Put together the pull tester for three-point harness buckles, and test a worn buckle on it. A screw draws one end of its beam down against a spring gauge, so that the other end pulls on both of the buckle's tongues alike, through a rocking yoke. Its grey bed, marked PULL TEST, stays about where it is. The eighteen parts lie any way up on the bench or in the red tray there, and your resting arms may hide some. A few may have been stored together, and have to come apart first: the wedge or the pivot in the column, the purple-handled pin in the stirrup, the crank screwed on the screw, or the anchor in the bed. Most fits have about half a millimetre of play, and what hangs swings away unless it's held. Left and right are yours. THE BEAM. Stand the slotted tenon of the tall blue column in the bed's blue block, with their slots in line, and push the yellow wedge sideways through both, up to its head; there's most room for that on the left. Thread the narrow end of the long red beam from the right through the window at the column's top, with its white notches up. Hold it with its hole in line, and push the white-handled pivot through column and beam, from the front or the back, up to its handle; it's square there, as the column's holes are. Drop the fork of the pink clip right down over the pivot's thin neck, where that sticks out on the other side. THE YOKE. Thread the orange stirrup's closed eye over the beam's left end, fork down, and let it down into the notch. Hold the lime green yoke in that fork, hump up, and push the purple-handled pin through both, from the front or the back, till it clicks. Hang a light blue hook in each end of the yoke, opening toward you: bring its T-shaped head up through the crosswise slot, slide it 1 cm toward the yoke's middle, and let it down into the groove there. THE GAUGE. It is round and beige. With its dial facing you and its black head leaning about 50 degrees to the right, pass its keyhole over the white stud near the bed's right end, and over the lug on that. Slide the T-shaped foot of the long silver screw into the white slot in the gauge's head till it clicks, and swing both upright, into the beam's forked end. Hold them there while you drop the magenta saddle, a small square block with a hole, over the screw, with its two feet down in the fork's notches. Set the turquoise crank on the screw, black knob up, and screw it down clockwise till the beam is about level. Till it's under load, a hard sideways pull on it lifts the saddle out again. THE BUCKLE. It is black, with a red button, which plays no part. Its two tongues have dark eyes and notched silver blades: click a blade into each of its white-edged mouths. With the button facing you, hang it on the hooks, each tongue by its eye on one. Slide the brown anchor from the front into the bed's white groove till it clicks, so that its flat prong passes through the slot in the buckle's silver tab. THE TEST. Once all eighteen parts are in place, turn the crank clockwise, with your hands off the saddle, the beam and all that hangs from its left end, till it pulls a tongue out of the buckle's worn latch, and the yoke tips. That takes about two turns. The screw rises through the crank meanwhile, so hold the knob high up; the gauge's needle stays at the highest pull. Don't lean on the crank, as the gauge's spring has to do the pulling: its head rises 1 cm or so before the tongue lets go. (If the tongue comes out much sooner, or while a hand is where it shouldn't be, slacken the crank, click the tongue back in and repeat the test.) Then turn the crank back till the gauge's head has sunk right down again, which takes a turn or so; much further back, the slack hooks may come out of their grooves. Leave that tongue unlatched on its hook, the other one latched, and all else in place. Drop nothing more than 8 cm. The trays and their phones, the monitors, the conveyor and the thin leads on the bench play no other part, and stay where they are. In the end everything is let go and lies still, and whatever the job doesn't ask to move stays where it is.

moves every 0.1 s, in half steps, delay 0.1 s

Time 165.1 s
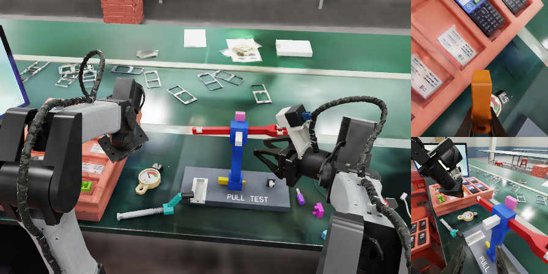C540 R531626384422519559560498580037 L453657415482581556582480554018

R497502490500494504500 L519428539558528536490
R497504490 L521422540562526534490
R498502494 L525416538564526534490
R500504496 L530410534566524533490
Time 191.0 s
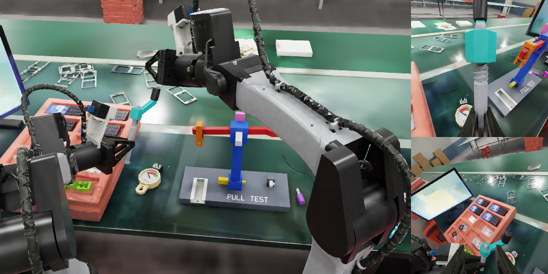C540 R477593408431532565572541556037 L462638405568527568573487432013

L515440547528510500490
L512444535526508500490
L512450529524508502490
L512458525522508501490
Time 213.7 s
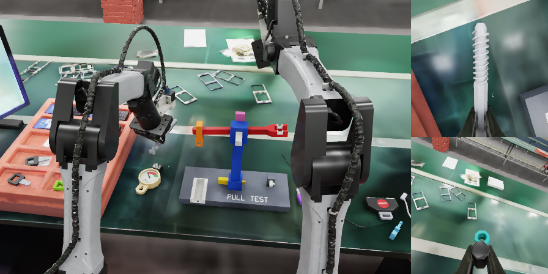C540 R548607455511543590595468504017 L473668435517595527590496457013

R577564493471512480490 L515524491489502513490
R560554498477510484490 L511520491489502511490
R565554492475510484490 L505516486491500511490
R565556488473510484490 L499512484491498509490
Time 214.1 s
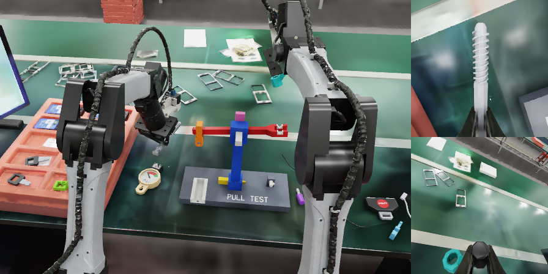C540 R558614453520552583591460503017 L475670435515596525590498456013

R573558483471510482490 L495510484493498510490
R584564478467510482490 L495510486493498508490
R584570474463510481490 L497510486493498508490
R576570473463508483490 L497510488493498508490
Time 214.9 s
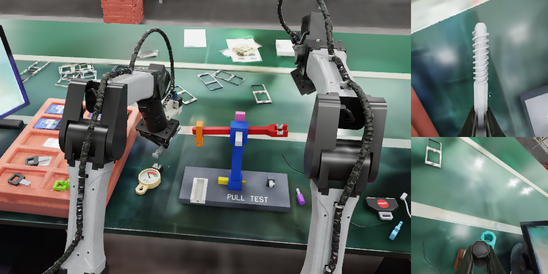C540 R580628444538568562584446508017 L475671434511597522590500456013

R565572460455500487490
R559566464459500489490
R559570460455498491490
R559574458453496491490
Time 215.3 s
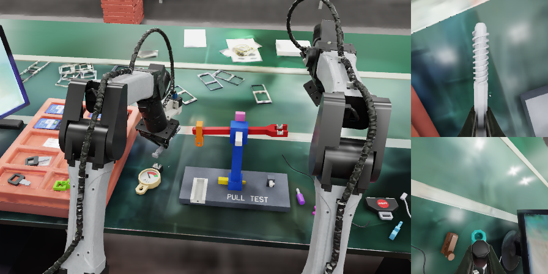C540 R589635438543575549580443517017 L475671434511597522590500456013

R551566461458496493490
R553572458454494495490
R553574454452492495490
R547566461456492497490
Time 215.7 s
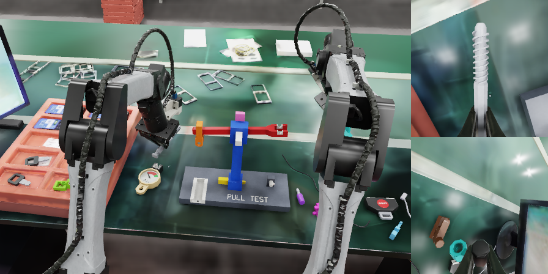C540 R596641434546580538578443526017 L475671434511597522590500456013

R549574455454490499490
R549578453450488499490
R539568459456488501490
R543574459456488503490
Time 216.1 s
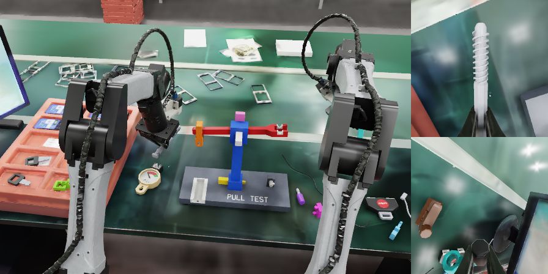C540 R605650428547585523575448540017 L475671434511597522590500456013

R543574459456488505490
R539568463462488505490
R533568462463490508490
R527562464467492508490
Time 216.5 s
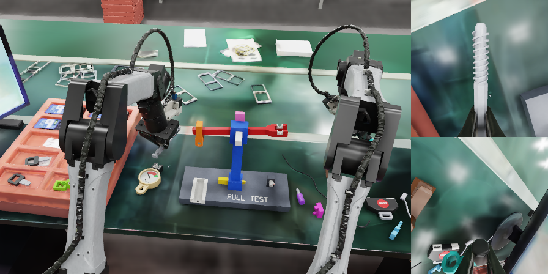C540 R610657425546588514574454549017 L475671433511597522590500456013

R522556471471492508490
R518552473473494508490
R510544475478496506490
R510540477481498507490
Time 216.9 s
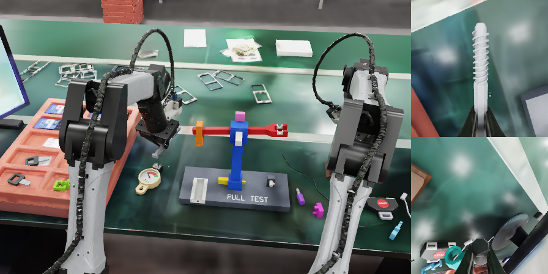C540 R613661424545589509573458554017 L475671433511597522590500456013

R507538478483498507490
R512542477483498507490
R512546477481500509490
R511548479481500509490
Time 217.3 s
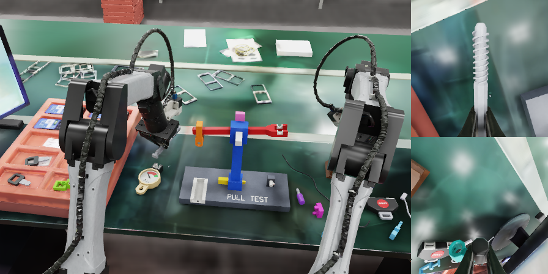C540 R615662423545589507572459555017 L475671434511597522590500456013

R509548481483500509490
R505540478483500507490
R501532480485500507490
R501530480485500507490
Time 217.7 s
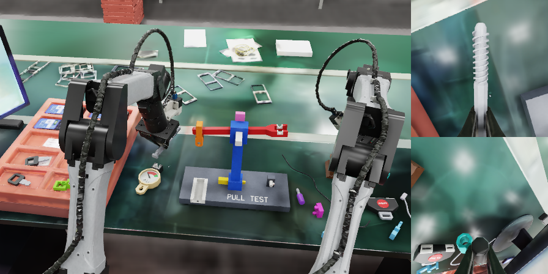C540 R616665423544589506573460556017 L475671434511597522590500456013

R499530480487500507490
R499530482487500507490
R499530480487500507490
R499528482487500507490
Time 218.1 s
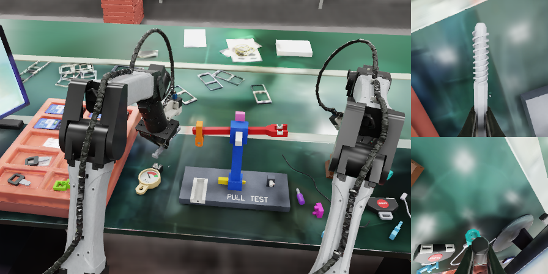C540 R616666422544590504573462556017 L475671434511597522590500456013

R499518488492500505490
R498506496
R496496500
R496494504
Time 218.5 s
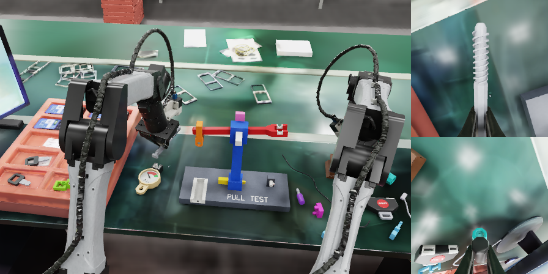C540 R616669420542591500574466558017 L475671434511597522590500456013

R498496504
R498496504
R498496504
R498496504
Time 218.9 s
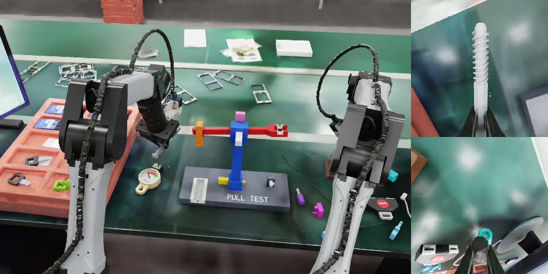C540 R616669420542591500574466558017 L475671434511597522590500456013

R498496502
R500494502
R500494502
R500496500
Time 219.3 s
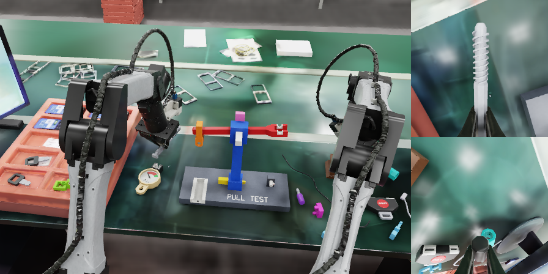C540 R616669420542591500574466558017 L475671434511597522590500456013

R500496500
R500496500
R500496500
R500496500
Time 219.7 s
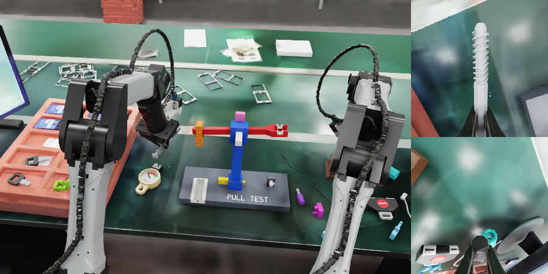C540 R616669420542591500574466558017 L475671434511597522590500456013

R500496500
R500496500
hold
R500496500
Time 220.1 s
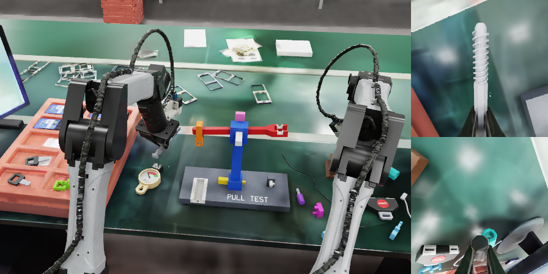C540 R616669420542591500574466558017 L475671434511597522590500456013

hold
hold
R500496500
hold
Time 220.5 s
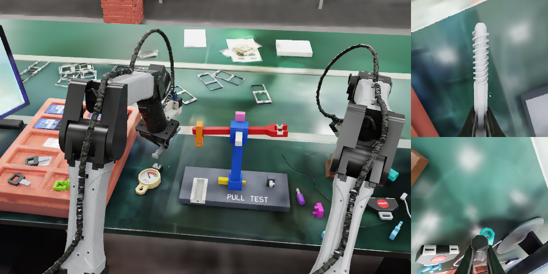C540 R616669420542591500574466558017 L475671434511597522590500456013

hold
hold
hold
hold
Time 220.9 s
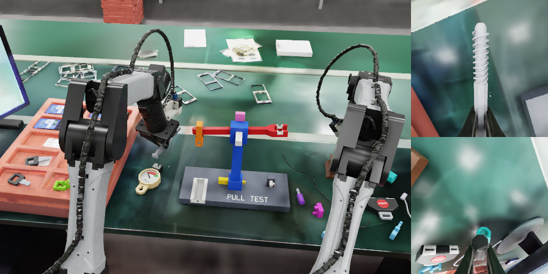C540 R616669420542591500574466558017 L475671434511597522590500456013

hold
hold
hold
hold
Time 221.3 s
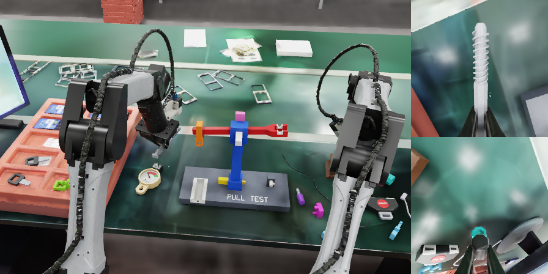C540 R616668420542591500574466558017 L475671434511597522590500456013

hold
hold
hold
hold
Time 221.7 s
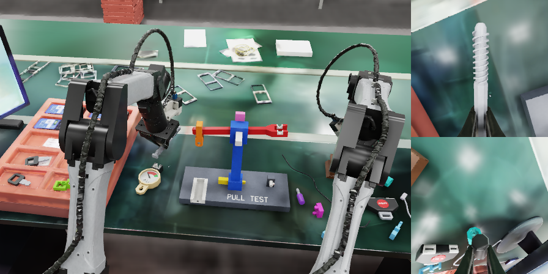C540 R616668420542591500574466558017 L475671434511597522590500456013

hold
hold
hold
hold
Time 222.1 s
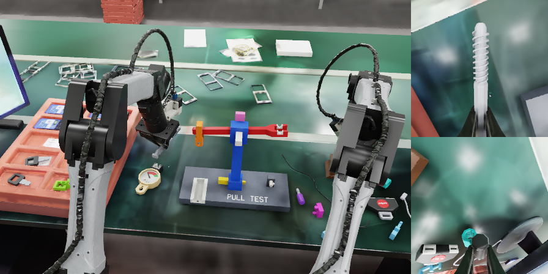C540 R616668420542591500574466558017 L475671434511597522590500456013

hold
hold
hold
hold
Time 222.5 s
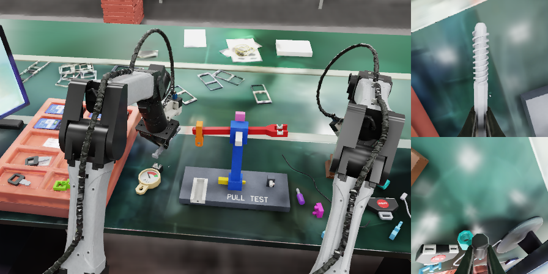C540 R616668420542591500574466558017 L475671434511597522590500456013

hold
hold
hold
hold
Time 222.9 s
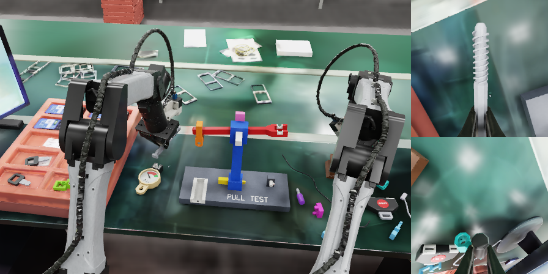C540 R616668420542591500574466558017 L475671434511597522590500456013

hold
hold
hold
hold
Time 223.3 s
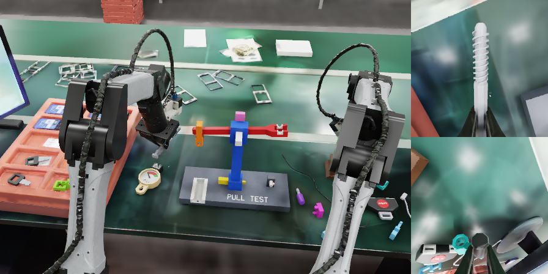C540 R616668420542591500574466558017 L475671434511597522590500456013

hold
hold
hold
hold
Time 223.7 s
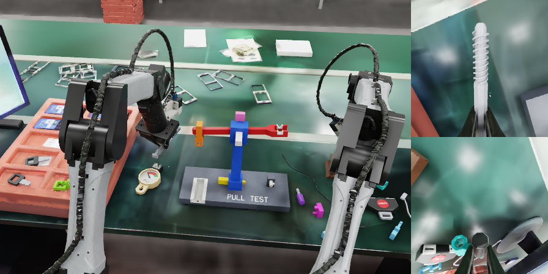C540 R616668420542591500574466558017 L475671434511597522590500456013

hold
hold
hold
hold
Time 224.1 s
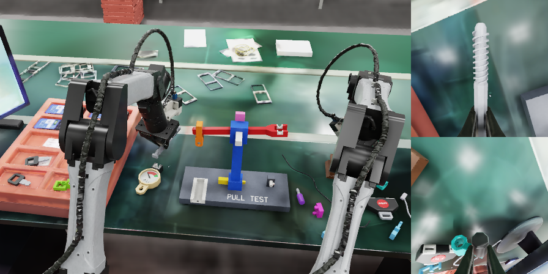C540 R616668420542591500574466558017 L475671434511597522590500456013

hold
hold
hold
hold
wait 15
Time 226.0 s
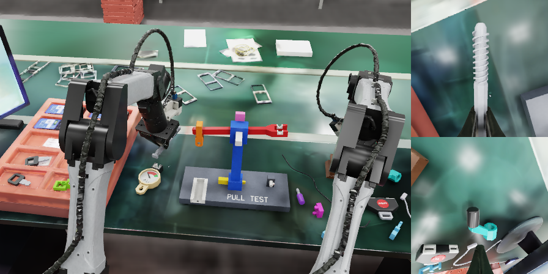C540 R616668420542591500574466558000 L475671434511597522590500456013

hold
hold
hold
R499502508502486498500 L500502502
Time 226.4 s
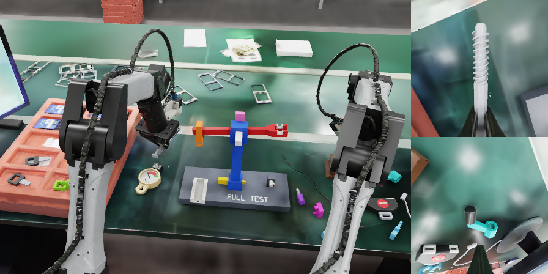C540 R616668420542591500574466558000 L475671434511597522590500456013

R499504516504474498500
R499506522506464496500 L500504502
R498506530508460497500 L502506504
R492504530510454497500 L502508504
